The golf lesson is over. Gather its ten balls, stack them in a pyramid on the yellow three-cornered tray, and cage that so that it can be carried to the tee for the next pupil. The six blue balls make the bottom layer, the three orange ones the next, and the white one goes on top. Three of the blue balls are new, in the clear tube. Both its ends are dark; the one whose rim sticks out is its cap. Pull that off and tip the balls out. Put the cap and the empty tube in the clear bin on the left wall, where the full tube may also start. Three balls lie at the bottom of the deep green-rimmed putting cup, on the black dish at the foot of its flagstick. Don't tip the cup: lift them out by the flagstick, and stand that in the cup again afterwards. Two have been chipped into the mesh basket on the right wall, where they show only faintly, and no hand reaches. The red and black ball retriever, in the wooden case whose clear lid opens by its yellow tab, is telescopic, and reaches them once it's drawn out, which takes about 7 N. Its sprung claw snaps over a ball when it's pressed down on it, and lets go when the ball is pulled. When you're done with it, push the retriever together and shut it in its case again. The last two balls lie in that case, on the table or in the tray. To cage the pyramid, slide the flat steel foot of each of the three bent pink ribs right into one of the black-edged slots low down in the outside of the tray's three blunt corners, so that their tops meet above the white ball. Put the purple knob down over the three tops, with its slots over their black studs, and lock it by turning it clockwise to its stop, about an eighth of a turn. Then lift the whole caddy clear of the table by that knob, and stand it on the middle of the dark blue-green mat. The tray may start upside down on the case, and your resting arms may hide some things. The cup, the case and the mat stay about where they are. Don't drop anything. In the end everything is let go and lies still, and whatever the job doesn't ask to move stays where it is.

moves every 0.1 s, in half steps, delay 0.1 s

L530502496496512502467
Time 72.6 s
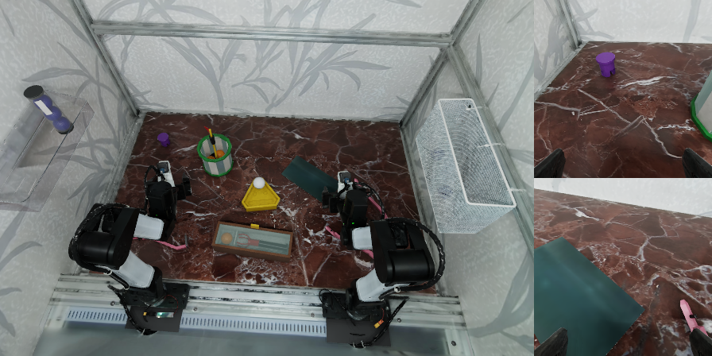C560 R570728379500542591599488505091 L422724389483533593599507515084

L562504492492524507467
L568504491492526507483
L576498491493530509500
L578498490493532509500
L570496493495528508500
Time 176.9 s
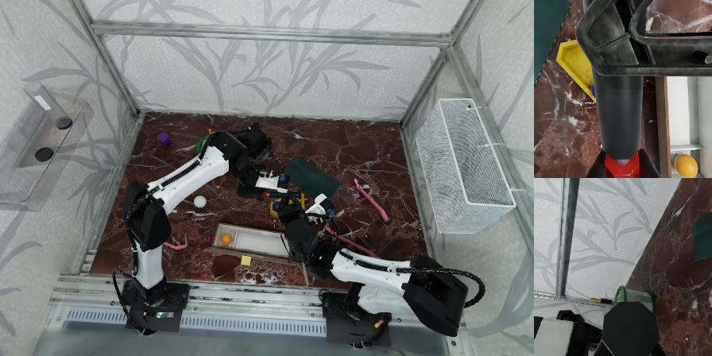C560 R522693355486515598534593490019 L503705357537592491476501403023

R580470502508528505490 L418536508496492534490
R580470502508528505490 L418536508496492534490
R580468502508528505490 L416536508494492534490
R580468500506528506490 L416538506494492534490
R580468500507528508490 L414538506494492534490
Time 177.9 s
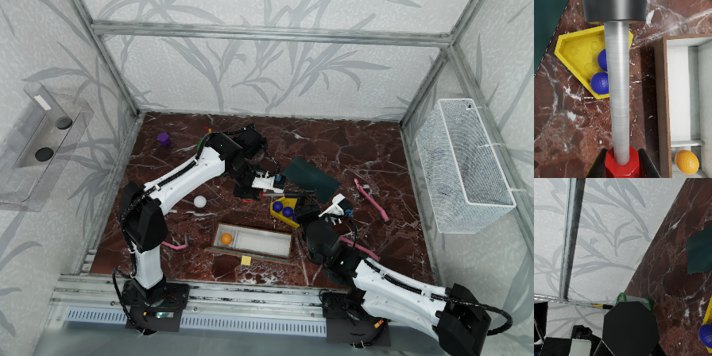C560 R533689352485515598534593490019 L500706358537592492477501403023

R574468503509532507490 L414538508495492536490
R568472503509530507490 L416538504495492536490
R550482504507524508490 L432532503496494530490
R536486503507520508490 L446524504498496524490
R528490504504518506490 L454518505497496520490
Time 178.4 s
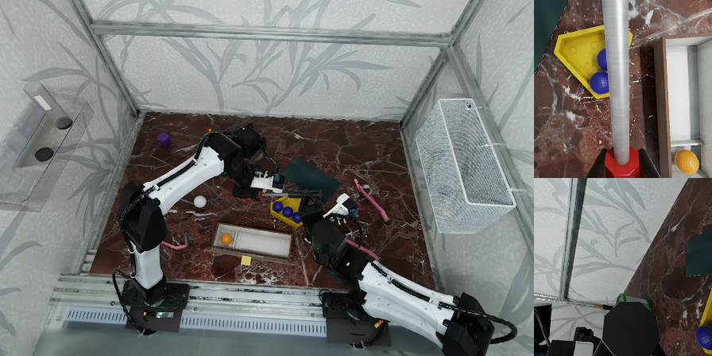C560 R534688352485516598535593490019 L500706358538592491477500403023

R528490504504518506490 L456518505497496520490
R520494505504514506490 L464514505499498516490
R516496503502512506490 L470512504499498512490
R512500503502510506490 L476510504499500510490
R508502501502508504490 L482506503499500508490
R504504502500506504490 L488504503500500506490
R500504500500504504490 L494502502500500504490
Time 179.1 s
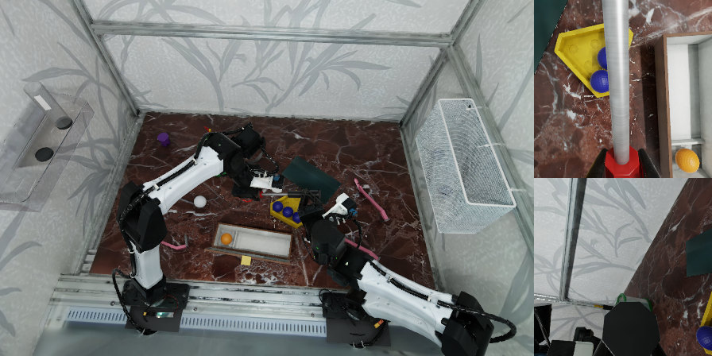C560 R534688352485516598535593491019 L499706358538592491477500403023

R498506498 L498500502500502502490
R500506498
hold
R504500500500502506490
hold
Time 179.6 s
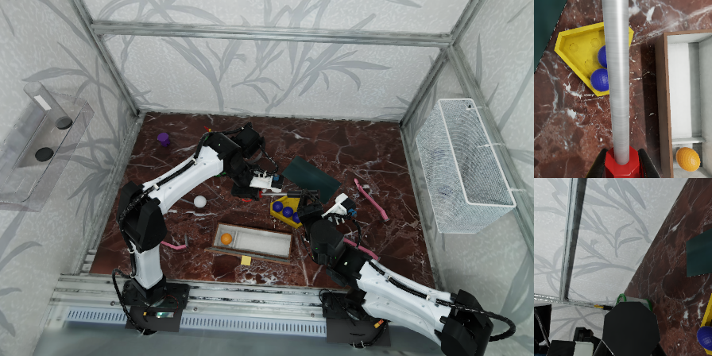C560 R534689352485515598535593491019 L499706358537592492476501403023

R502502498
R500506498
R504506500
R504506500
R504506500 L504502500
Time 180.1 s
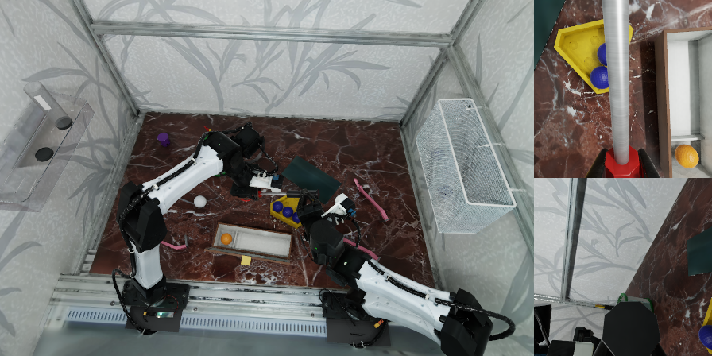C560 R533689352485515598533594491019 L499706358536593491476500403023

R502504498
R504502500
hold
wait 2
L502500500500500498532
L502500500500500498532
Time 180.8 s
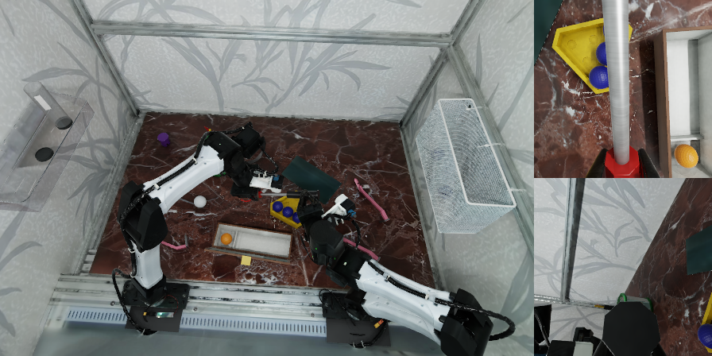C560 R533689352485516598533594490019 L499706358536593491476500403028

L502500500500500498526
R498496500
R496494500
R496496500
R494496500 L488474503500498498500
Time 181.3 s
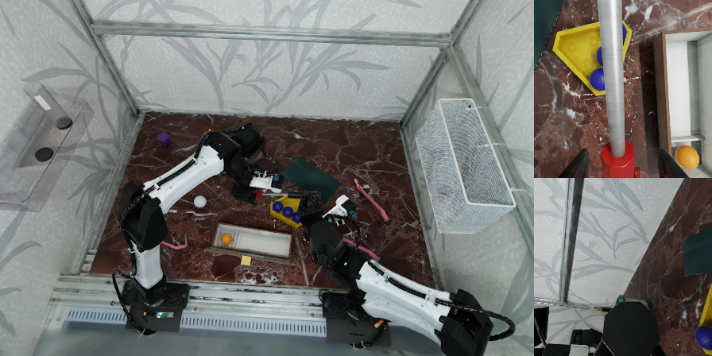C560 R534690352486516598533594489019 L499706358537593491475500403053

R494496500 L478444506500498496500
R494496500 L474430508500498494500
R496496500 L484434507497494480500
R496496500 L496452500492492469500
R506494528511502485490 L508462497491492457500
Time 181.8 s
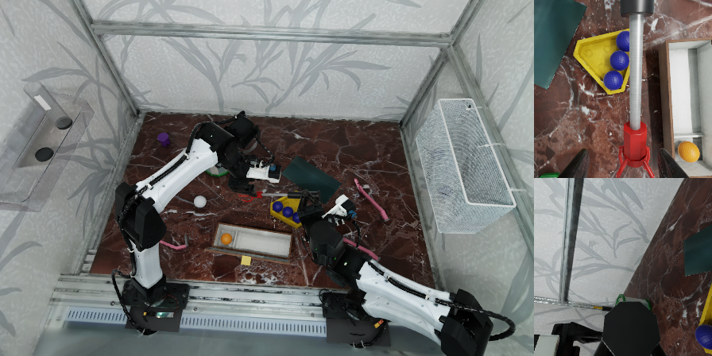C560 R534690352486516598533594489019 L498697361545589492478502403053

R516490555520506472490 L520462503492492448500
R524486577529510464490 L533458510494490442500
R520486583535508457490 L539454515496488438500
R520468581539504459490 L541450515498488438500
R522444579545502463490 L539446517498488438500
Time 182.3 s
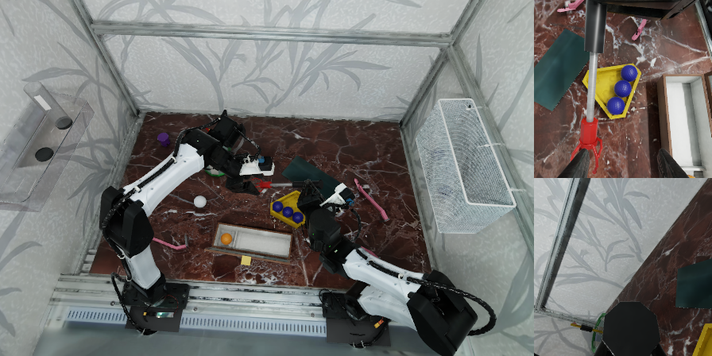C560 R539694366496511599555583494019 L502695362569571490485501401053

R514436553542500477490 L533448518501492452500
R512422549541500481490 L527450518501492456500
R514406553541502485490 L525452516503492458500
R525402564541506485490 L521456513501492458500
R530402562537508487490 L521454515501490456500
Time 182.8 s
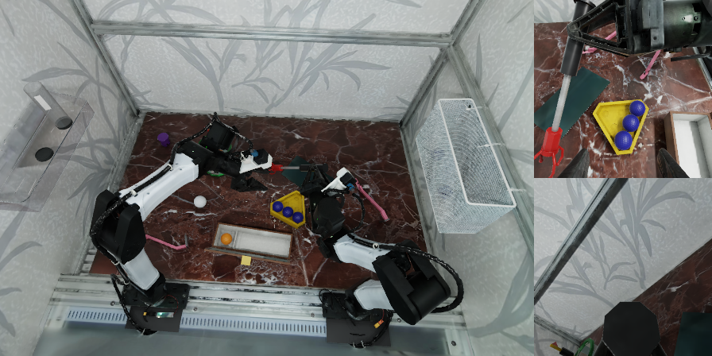C560 R544687379501493600568573505019 L507692363585552493490502400054

R530404552531506490490 L521448519501490456500
R529402546529506492490 L519448517503490456500
R521420535524504496490 L515448517503492464500
R523430534518504497490 L513446515505492464500
R527434534514506497490 L513444517505492462500
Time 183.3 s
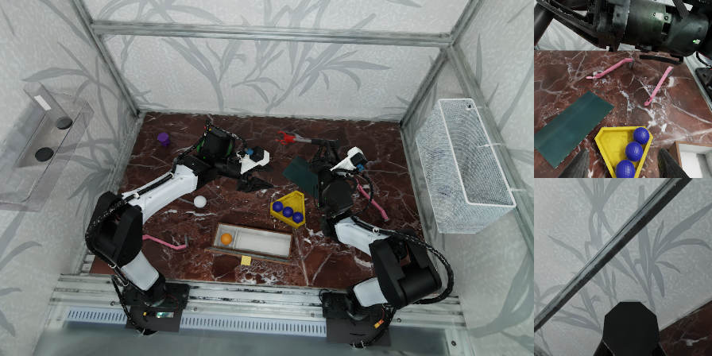C560 R552670388506477597571569512019 L511688365595531496496500400054

R535424540514508497490 L513450515503492460500
R527440534512506497490 L511454513504492466500
R528448532506506496490 L511452513506492466500
R532452532502508494490 L513458515504492466500
R542440533502512496490 L517466513501492464500
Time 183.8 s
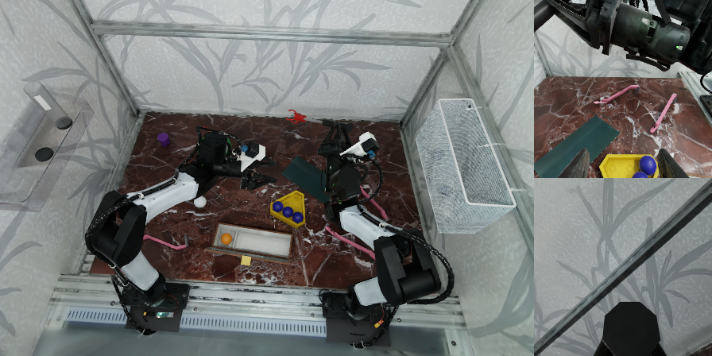C560 R558659393512469594573568512019 L513683367599514500500501400054

R534446526504508496490 L515476513500492470500
R536446522502510496490 L509480509500492478500
R540446521500510494490 L504478506501494486500
R550434523501514492490 L502482506501494490500
R541440517502512494490 L502492506500494494500
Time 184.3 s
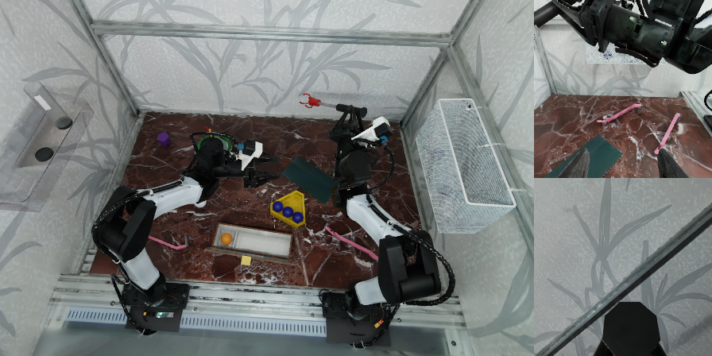C560 R568647398520467592575566507019 L515680368600502501501500400054

R543444513501512492490 L500498506500494496500
R547446511497514490490 L500504504500494498500
R559436510497518488490 L500506504
R547442507499514490490 L500506504
R546442501499514488490 L500502504
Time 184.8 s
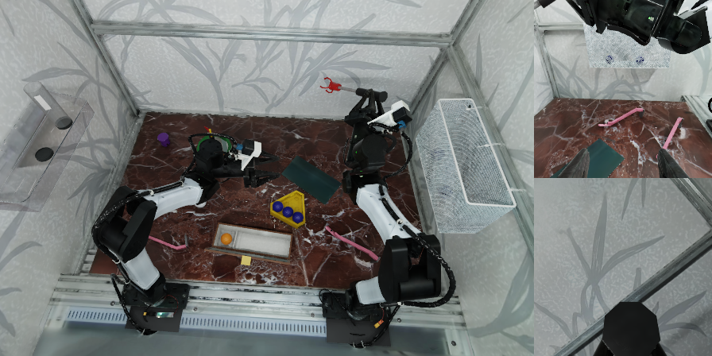C560 R578635400529464589578562500019 L515680368600500503503500400054

R550446496495516484490
R562436494495520482490
R550442492497516486490
R549438484497516486490
R551440480495516484490
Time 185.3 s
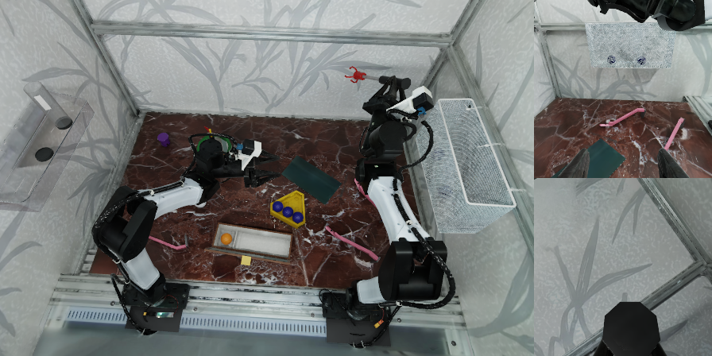C560 R589627400536464586582556489019 L515680369600500503503500400054

R560430476493520482490
R548436474497516484490
R544434467495516482490
R545438461489516483490
R555434454487520481490
